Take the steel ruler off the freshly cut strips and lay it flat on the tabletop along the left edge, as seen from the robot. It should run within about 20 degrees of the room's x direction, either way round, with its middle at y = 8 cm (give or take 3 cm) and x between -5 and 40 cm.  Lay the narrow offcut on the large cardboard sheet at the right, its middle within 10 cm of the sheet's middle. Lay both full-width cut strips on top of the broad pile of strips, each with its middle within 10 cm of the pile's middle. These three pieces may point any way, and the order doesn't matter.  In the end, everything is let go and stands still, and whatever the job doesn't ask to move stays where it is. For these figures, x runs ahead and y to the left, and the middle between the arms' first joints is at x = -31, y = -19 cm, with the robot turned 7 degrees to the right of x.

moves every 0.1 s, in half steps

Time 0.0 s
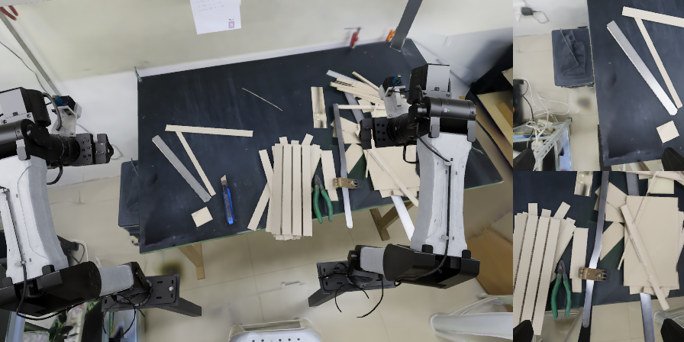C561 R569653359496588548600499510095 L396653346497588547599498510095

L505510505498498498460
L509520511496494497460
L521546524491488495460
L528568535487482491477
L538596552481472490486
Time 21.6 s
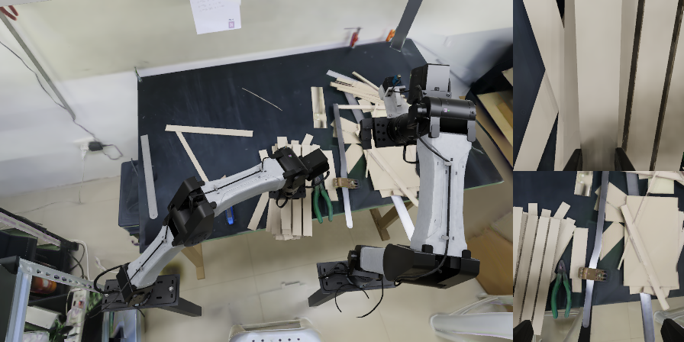C561 R569653359496588548600499510095 L515714347498597524600501501026

L508538503
L506536503
L504536502
L502534500
L502528502
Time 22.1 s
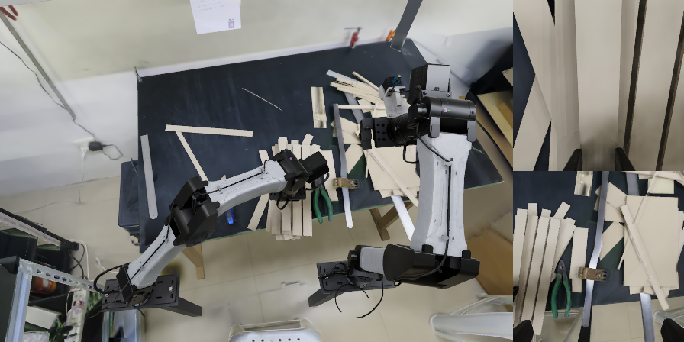C561 R569653359496588548600499510095 L516717348499597524600501500026

L502522502
L502518502
L502516500
L502516500
L500516500
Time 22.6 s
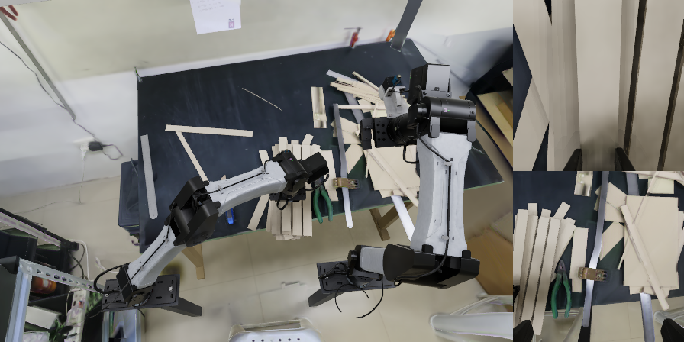C561 R569653359496588548600499510095 L516718348499597524600501500026

L500514500
L502510500
L502504500
hold
hold
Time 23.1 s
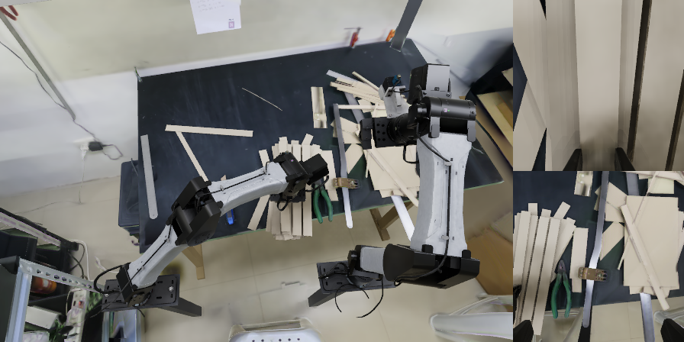C561 R569653359496588548600499510095 L516720348498597523600503499026

hold
R500500500500500500460 L502496500500500498525
R500500500500500500460 L502494500500500498525
R500500500500500500460 L500482500500500498516
R500500500500500500479 L500468500
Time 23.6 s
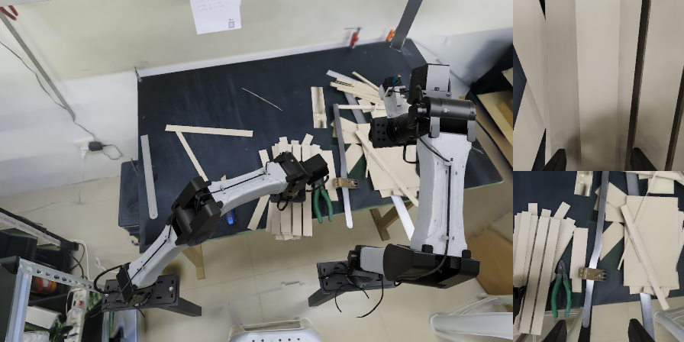C561 R569653359496588548600499510042 L516720348498597523600503499049

R500500500500500500488 L498432500
L496402498
R489506505500496500500 L453386496502498500500
R479512513502490502500 L406390491501496506500
R455530528502478502500 L353410487501492508500
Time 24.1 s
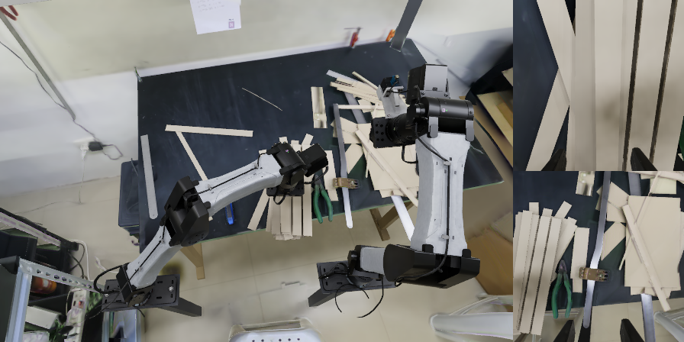C561 R568654359495588547599499512035 L511707347497597523600503499049

R433542542504468503500 L337406497508490501500
R408552557509456505500 L333418502512490497500
R398556571511450509500 L348430508515492492500
R393558579513446509500 L354444511517494492500
R389556582513444510500 L354450509515494494500
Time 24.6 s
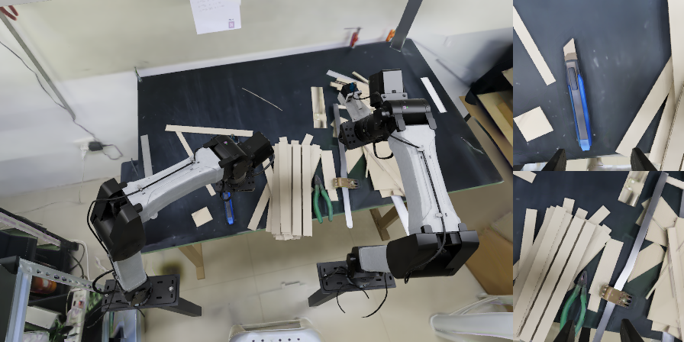C561 R551667368480588543592502539035 L476695346493597525600505508049

R385554582515442510500 L352450508515494494500
R383554580517442510500 L352448506518496496500
R380554577518440512500 L349452502516498496500
R380556575516440512500 L349454500516498498500
R380556573516440512500 L351456500514498498500
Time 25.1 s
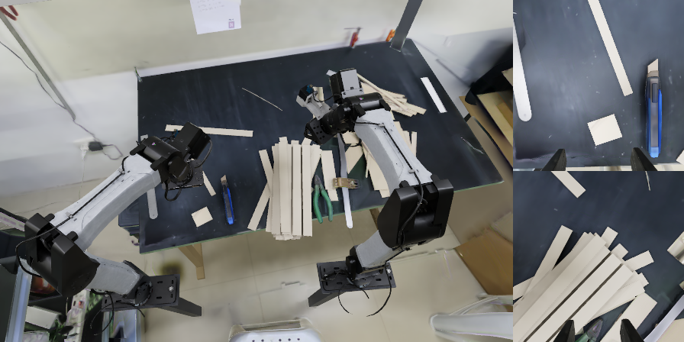C561 R530682382462585536573504568035 L443688346492595531599503517049

R380554573516440512500 L355460497512500499500
R376542575518438514500 L356462495510504499500
R376536575520438516500 L358466493510506499500
R376540571518438516500 L382470492508510499500
R375546565514438514500 L405474493508512497500
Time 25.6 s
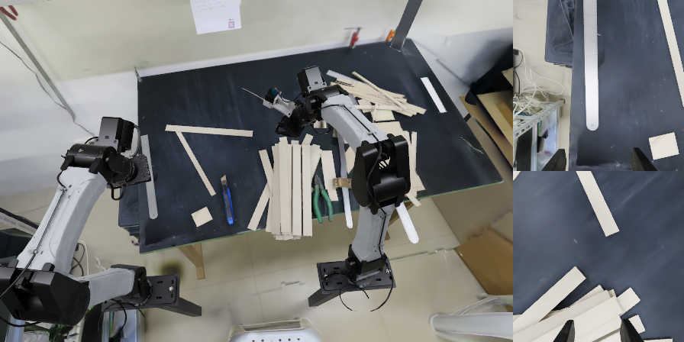C561 R509695396447582524545503589035 L411682346488593535597503526049

R377554563512438515500 L441480495508514497500
R378562561510436513500 L460480499509514495500
R397572549505448511500 L486480502510514497500
R412578541501460508500 L500480502512510497500
R440570521497474506500 L509480505512508497500
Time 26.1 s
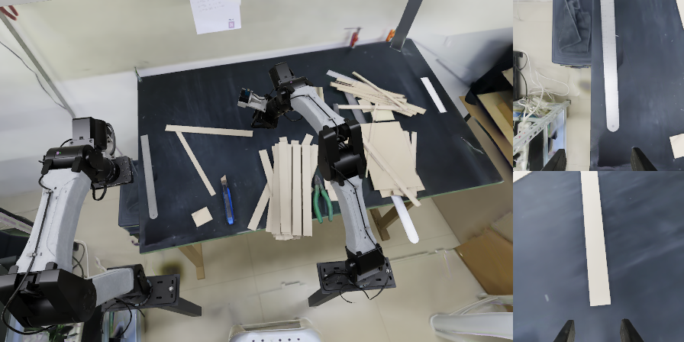C561 R489710413438577513516497599035 L403682345489593534598503522049

R456556515495484505500 L509480505512506497500
R470538504495490505500 L509480505512504497500
R476526503495492505500 L507480505512502497500
R481516494494494503500 L504484503510502497500
R482512488494494503500 L504490503506502497500
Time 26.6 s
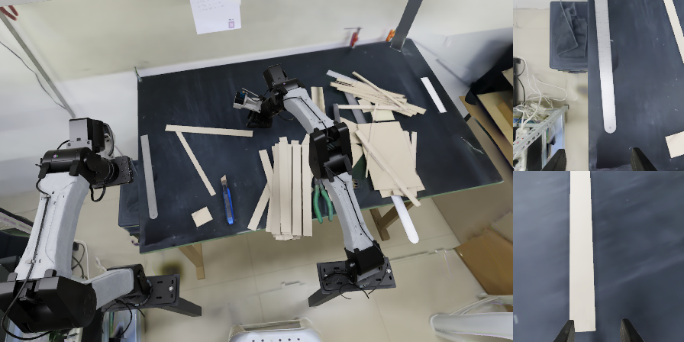C561 R485716417437577511513496599035 L404679345491592538598501520049

R486510482492494503500 L502496504
R486510482492494503500
R488510483492494503500
R488510483492494503500
R488510487494496503500
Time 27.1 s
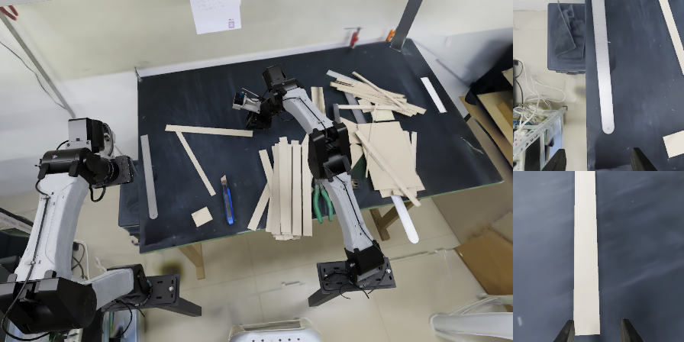C561 R485716416437577510512498599035 L404679345492592539598500519049

R493508489496496502500
R495504495
hold
R502504500
R502504500
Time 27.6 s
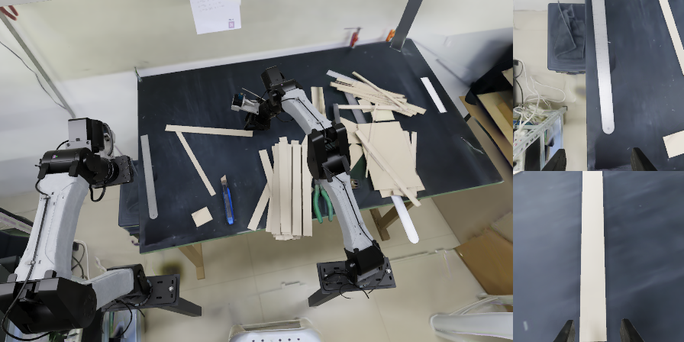C561 R483717415436576507510499599035 L404679346492592539598500519049

R502504500
R502504500
R502504500
R502504500
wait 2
R501494506
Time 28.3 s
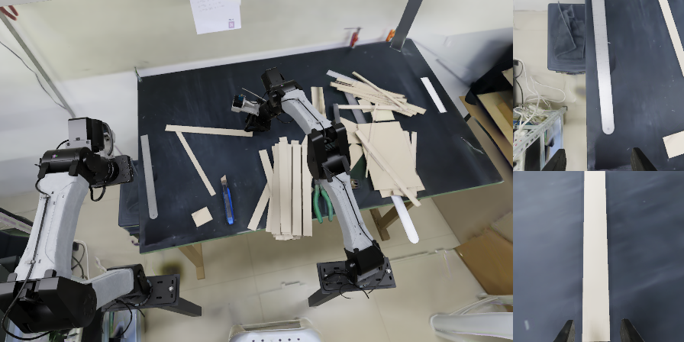C561 R484718414436576506510500599035 L404679346492592539598500519049

R501494506
R496510502502500496500
R492526501501498492500
R490540501501498492500
R492548499501498492500
R496540498501500494500
R500532502
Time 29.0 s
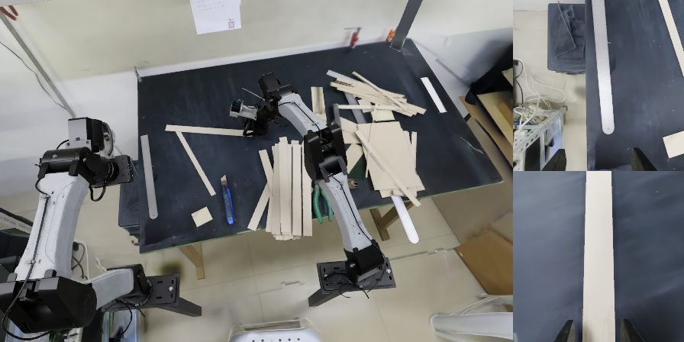C561 R482724414437578505509501600035 L404679346492592539598500519049

R502528504
R503520506
R501512506
R502510504
R502510502
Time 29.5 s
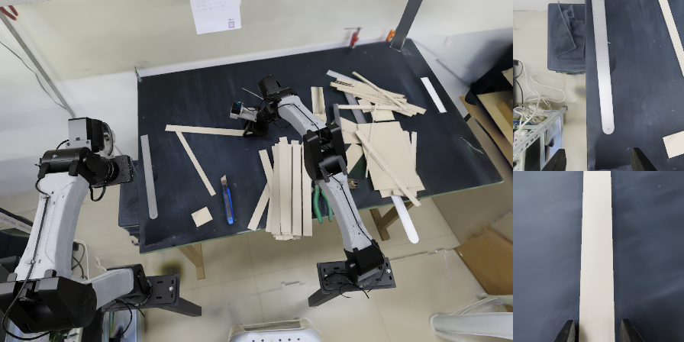C561 R482726414437577506509500600035 L404679346492592539598500519049

R504510502
R504508502
R502508502
R502506500
R500506500
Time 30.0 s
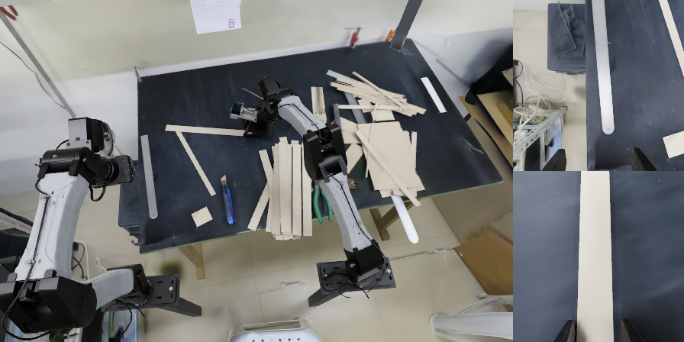C561 R482727414438578506509499600035 L404679346492592539598500519049

R500506498
R500504498
R500504500
R500506498
R500504500
R500504498
R500504498
R500504498
R500504498500500498487
R500504498500500498487
R502504500500500500493
R504504502
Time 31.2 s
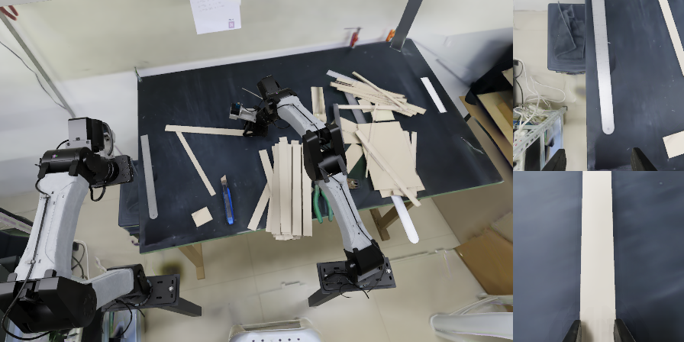C561 R482727414438578506509499600026 L404679346492592539598500519049

R504504500
R504504502
R504490502498500500507
R504476500
R509440491
R516406482
R521384469
R526362463
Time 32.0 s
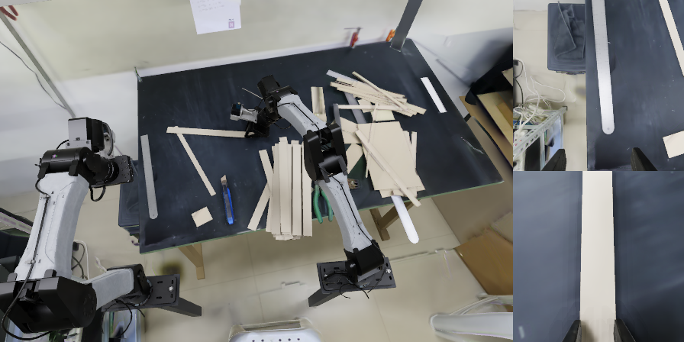C561 R484724410441581503509504599026 L404679346492592539598500519049

R523360469509500507500
R516368480511500509500
R507400491509500509500
R504428498507498509500
R504442498505498507500
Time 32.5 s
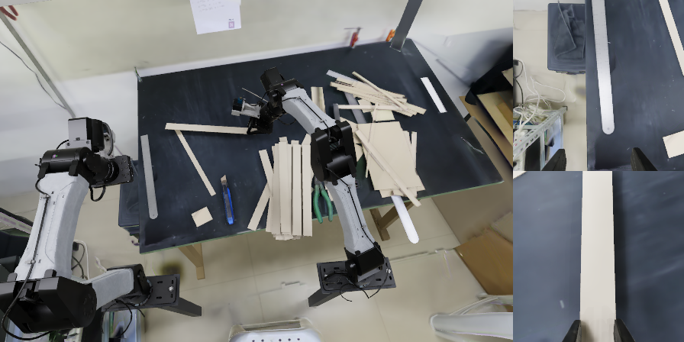C561 R486714407442581504509502600026 L404679346492592539598500519049

R502442500505498509500
R500442500507500509500
R500442502507500509500
R498442502507500509500
R497450506507500509500
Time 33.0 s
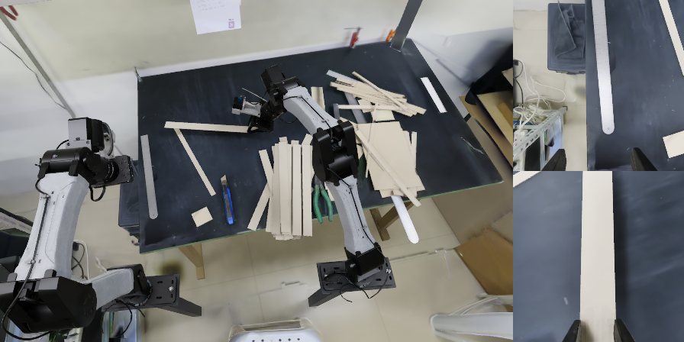C561 R487709406441581505509500600026 L404679346492592539598500519049

R497466504503500508500
R496484502
R496494500
hold
hold
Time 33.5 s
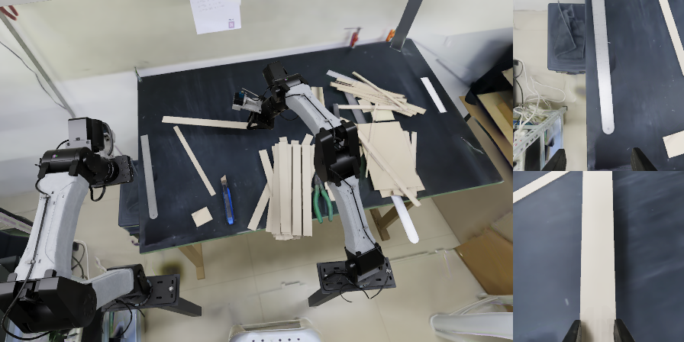C561 R486706407439579506509499600026 L404679346492592539598500519049

hold
R500504500
R500506500
R500506500
R500506500
R500506500
R500506500
R507506489500506500500
R512506478500512500500
R525502457500526500500
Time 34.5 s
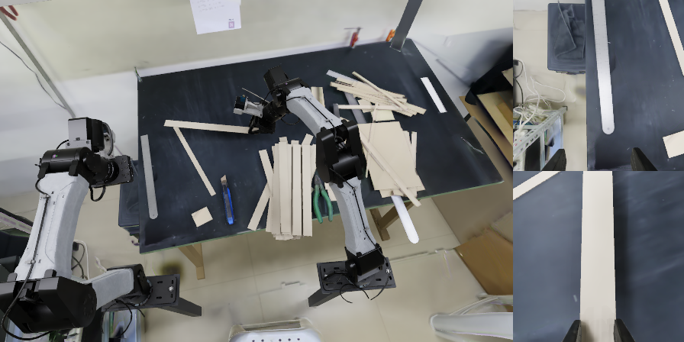C561 R488709402439580504512504599026 L404679346492592539598500519049

R531484452506538501500
R538474449512548501500
R535472454516554500500
R533480454516558500500
R535490454514560500500
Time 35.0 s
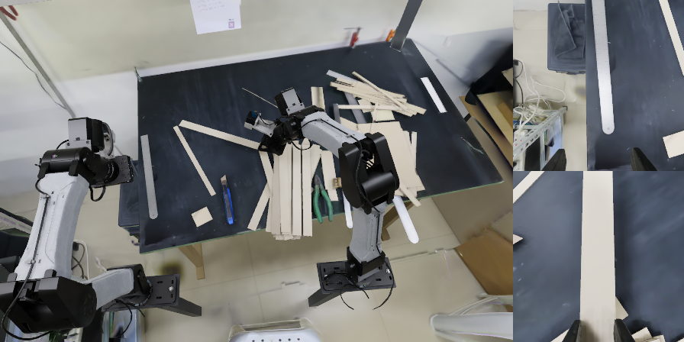C561 R497708385444581519538505592026 L404679346492592539598500519049

R539494455514562500500
R543492455514564500500
R543490453514564498500
R547490452512564499500
R548492450510566499500
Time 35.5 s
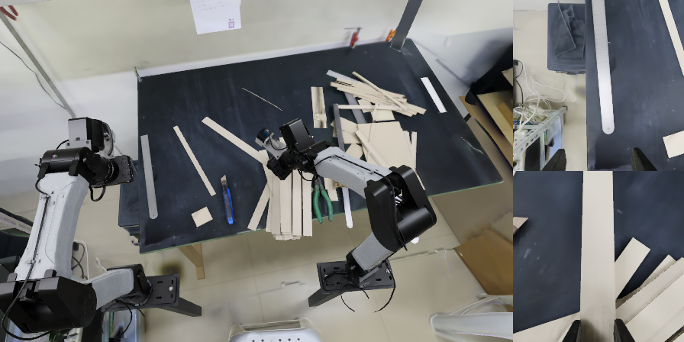C561 R505708369455581538566502575026 L404679346492592539598500519049

R554496447510568499500
R558498445510568499500
R560500443508568499500
R564500442508570497500
R569504437505570495500
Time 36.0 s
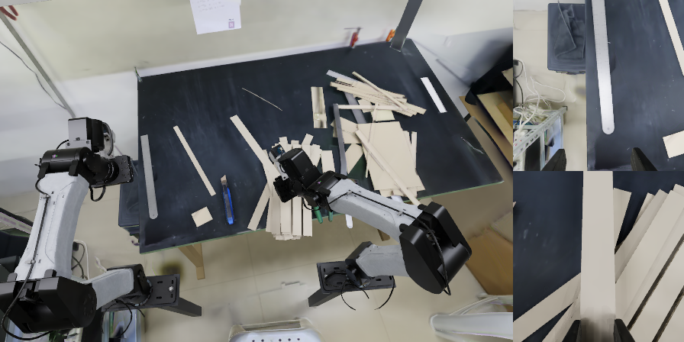C561 R512706353469580551587502549026 L404679346492592539598500519049

R576510430503572494500
R584516426503574494500
R584524430503574492500
R583532436505574489500
R575542457507564489500
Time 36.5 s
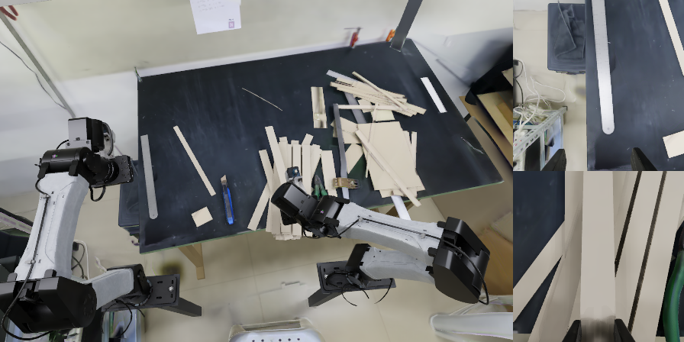C561 R520709336488582556598503518026 L404679346492592539598500519049

R569548472509550491500
R557548491511536491500
R540542501513524492500
R524530511513514492500
R514522514513510494500
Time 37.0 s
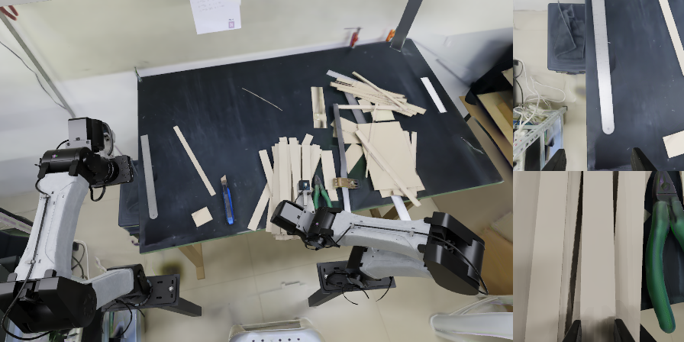C561 R527718332499583555600500502026 L404679346492592539598500519049

R510514517514506496500
R512514515513506494500
R514510512513504494500
R515506510511504493500
R515504508511504493500
